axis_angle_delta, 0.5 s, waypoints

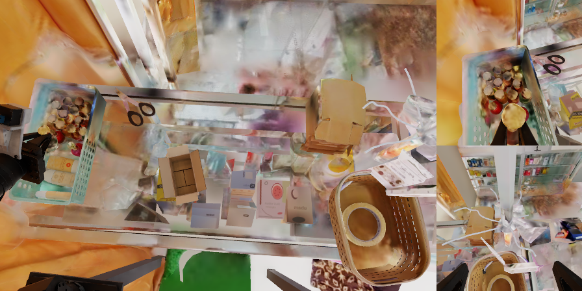R 270 -356 315, 85 -1 -53, 0 -100 1, 95. L 315 383 147, 77 -8 -63, -18 -98 -10, 14. Camera 164 7 739, 28 3 -96, 11 -99 0

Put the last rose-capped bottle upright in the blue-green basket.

right position: 0.0 0.0 0.0; rotation: 0.45 -0.89 -0.01 0.1
left position: 1.3 2.0 -3.1; rotation: -0.43 -0.50 0.75 14.9; gripper: 1.1
